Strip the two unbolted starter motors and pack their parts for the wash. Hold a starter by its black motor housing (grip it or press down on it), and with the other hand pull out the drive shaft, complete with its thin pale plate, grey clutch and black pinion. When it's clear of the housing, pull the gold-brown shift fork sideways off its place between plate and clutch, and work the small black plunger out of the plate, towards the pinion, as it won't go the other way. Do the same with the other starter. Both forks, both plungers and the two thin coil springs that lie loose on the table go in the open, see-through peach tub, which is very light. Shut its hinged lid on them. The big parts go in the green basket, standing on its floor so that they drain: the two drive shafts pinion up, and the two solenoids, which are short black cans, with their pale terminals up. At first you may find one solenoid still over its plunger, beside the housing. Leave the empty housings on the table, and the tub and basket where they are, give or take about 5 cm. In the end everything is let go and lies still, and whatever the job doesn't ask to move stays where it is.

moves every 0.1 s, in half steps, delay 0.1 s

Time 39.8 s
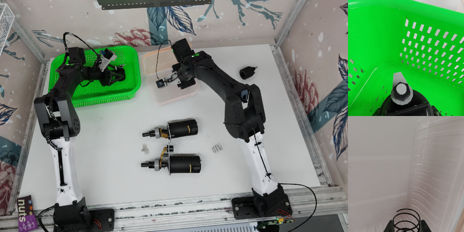C562 R501701397478590537462457582026 L436705411574554540551493415050

R500508500 L523472519521512485490
L521476515517510487490
L519482513515510489490
L517488513515508489490
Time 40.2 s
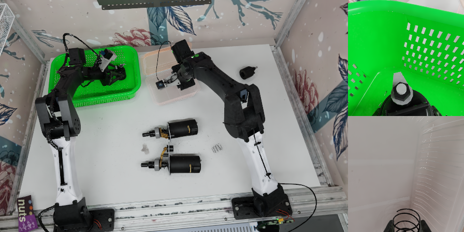C562 R500702396477591536461458582026 L437705412576550541550495414050

L517488511513508491490
L517494509511506491490
L516498507508506492490
L514498507508506492490
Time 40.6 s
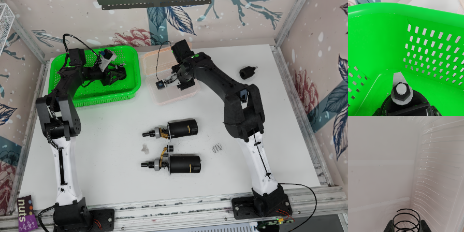C562 R500702396477591536461458582026 L437705413577548542549497413050

L514498505506506492490
L514496505506506492490
L514498503506506492490
L516498503506506492490
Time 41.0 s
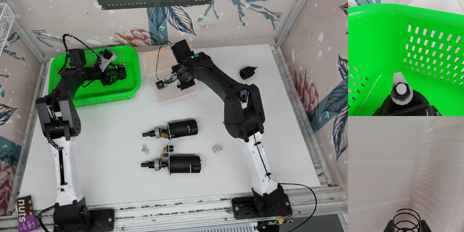C562 R500702396477591536461458582026 L437705413577548542549497413050

L516496503506506492490
L512496503504504494490
L510496501502504496490
L508496498
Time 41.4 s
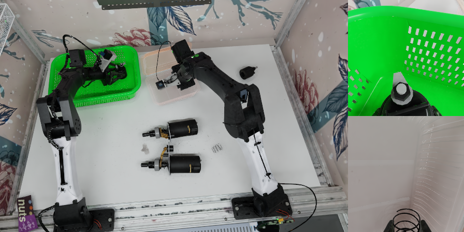C562 R500702396477591536461458582026 L437705414579545542548498412050

L506496498
L506496498
L506496498
L506496498
L506496498
L504496498
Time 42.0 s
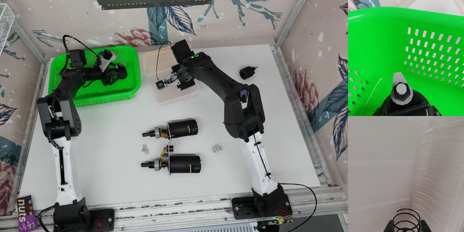C562 R500702396477591536461458582026 L437705414579544542548498412050

L504496498
L504496498
L504496498
L504496498
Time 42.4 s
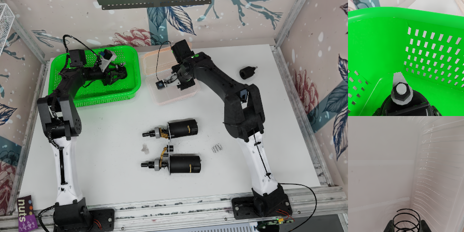C562 R500702396477591536461458582026 L438705414579545542548498412050

hold
hold
hold
hold
R500498498500500500515 L500496500500500500527
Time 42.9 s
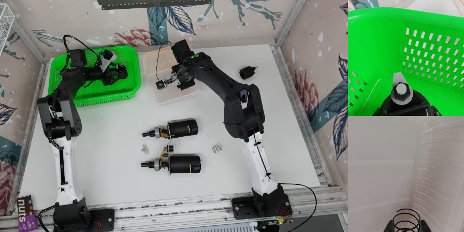C562 R500702396477591536461458582026 L438705413579545541547498412050

R502496498500500500515 L500496500500500498527
R504482492500500500513 L500494498500500498524
R507466484 L492490500
R507440486502504502500 L480474497
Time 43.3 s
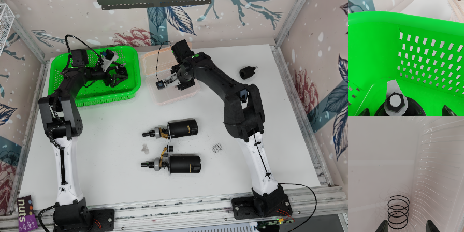C562 R500702396477591536461458582039 L440705413581543539545497411076

R507414488502508504500 L476456495502494502500
R506406496505522510500 L470428492502494502500
R506404504511534517500 L466398492504494502500
R506422502511530515500 L470402496506496504500
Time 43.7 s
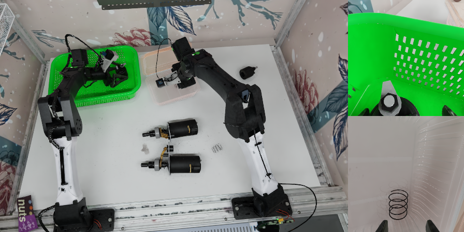C562 R501696396478590537467457584039 L440702411581544538545494411076

R508446498511536517500 L466404502508496504500
R508466498511542519500 L466412506508496504500
R508474496513550523500 L468434502506496502500
R502464502516554527500 L472454502506496502500
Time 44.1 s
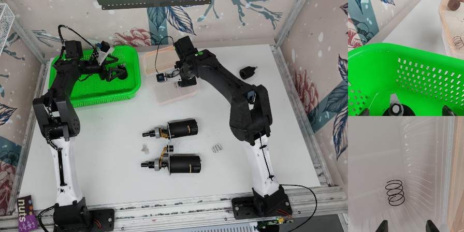C562 R504696394481589541485456589039 L439691412581543539545496411076

R498452508520556529500 L474474498504496502500
R495446512524556531500 L476476501504496504500
R497446512524556531500 L476474503506496504500
R499452510524558531500 L476474505508494504500
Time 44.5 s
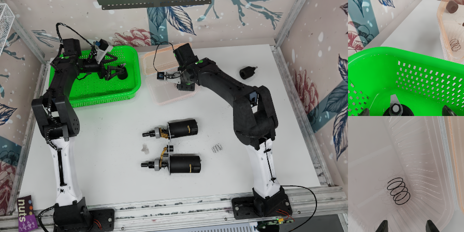C562 R505696393484585549512452587039 L438690411581544538545494411076

R503452510524558531500 L478476505508494504500
R505452510522558531500 L484480505506496504500
R515448511522558531500 L492486506506498504500
R521444515524560531500 L500498504
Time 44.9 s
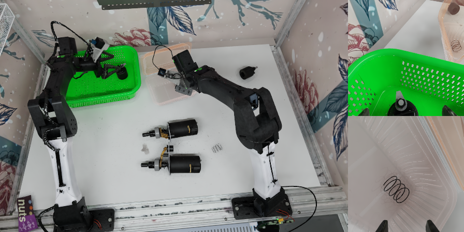C562 R507697392489582556535450579039 L436687411581543540546496411076

R531442514524560531500 L502502502
R535440514524560529500
R537440514524560529500
R541442514524560529500
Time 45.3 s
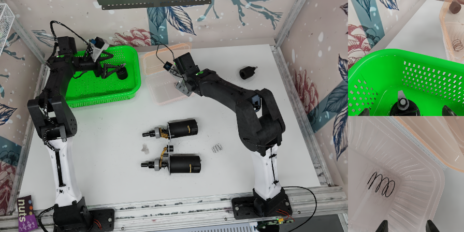C562 R512695393498577563562452561039 L435687412580544541547498412076

R545444513524560529500
R549446511522560529500
R551446511522560529500
R551446511524560529500
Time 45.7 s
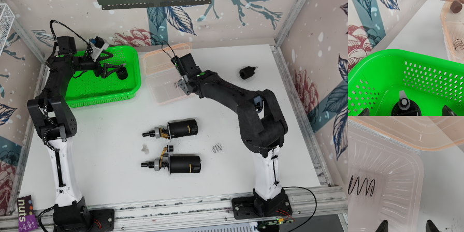C562 R516693394506574567580456540039 L435687412580544542547498412076

R556448509522562529500 L500504500
R558448507522562527500 L500504500
R558450505520562527500 L500504500
R558448505520562527500 L500504500
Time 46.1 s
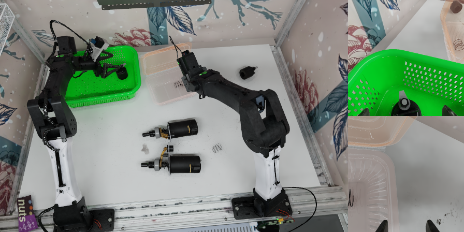C562 R523692394517572568592465515039 L435687412580544542547498412076

R558444507520562527500
R557442511523562525500 L500504500
R561452514523562525500 L500504500
R567466512519562523500 L500504500
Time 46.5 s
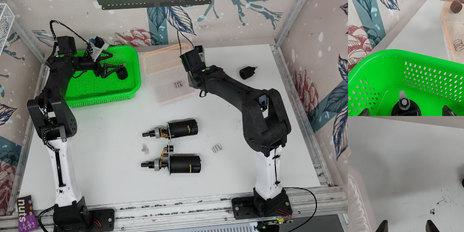C562 R529689396525571566596475490039 L435687412580544542547498412076

R576484510517562521500
R583498511515560521500
R586512509513560519500
R586518509511560519500
